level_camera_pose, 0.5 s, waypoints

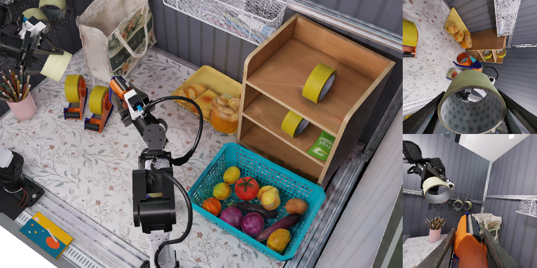R -226 923 820, -55 -40 73, 83 -15 54, 46. L -409 849 863, 85 52 7, 52 -85 -9, 85. Camera 1248, 0 81 59, 100 1 0
R444731455445460573583485554046 L398712466585552507552415491085

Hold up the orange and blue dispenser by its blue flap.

R436741471437467571572442537004 L381707474567557547571433480081
